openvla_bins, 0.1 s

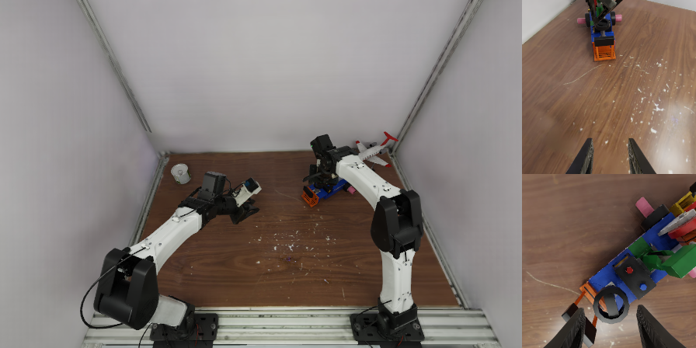R 230 23 949, 6 28 96, 99 7 -8, 53. L -25 111 830, 74 10 67, 44 68 -58, 33. Camera 879, -4 -64 -77

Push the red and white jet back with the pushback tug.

128 128 130 128 128 128 146 128 128 128 128 128 128 92
